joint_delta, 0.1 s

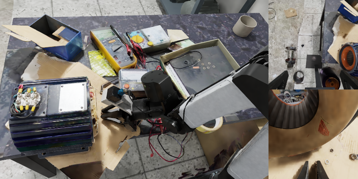R joints 28 103 26 40 -37 -24, 266 -37 27, 27 84 -47, 95 -31 -2, 16. L joints 12 77 97 -83 6 11, 278 342 303, 47 -1 -89, -1 -100 0, 95. Camera 37 7 555, 47 -24 -85, -26 -96 13

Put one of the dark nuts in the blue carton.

R502530528492501503499
